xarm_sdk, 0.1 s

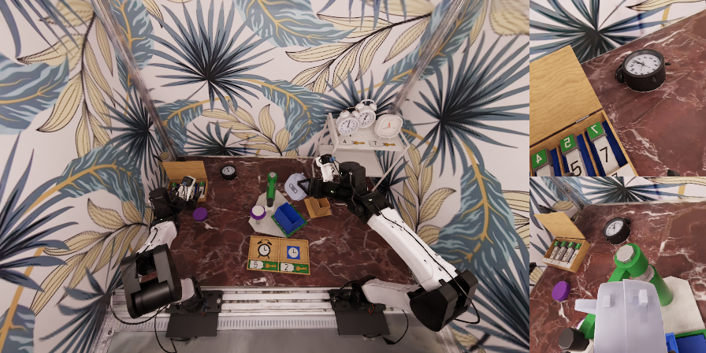R 339 -103 298, 60 64 -47, 43 -76 -49, 52. L 394 353 165, 88 -27 -39, -37 -90 -22, 51. Camera -94 68 887, 62 -3 -79, -1 -100 3
right.set_servo_cartesian([339.1, -103.3, 298.2, -133.7, -47.0, -8.2])
right.set_gripper_position(489)
left.set_servo_cartesian([394.1, 353.1, 165.0, -150.8, -63.7, -48.9])
left.set_gripper_position(483)

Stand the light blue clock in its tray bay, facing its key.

right.set_servo_cartesian([317.2, -82.8, 328.0, -125.0, -25.3, -17.4])
right.set_gripper_position(352)
left.set_servo_cartesian([358.6, 286.1, 223.7, -109.4, -62.5, -102.9])
left.set_gripper_position(578)
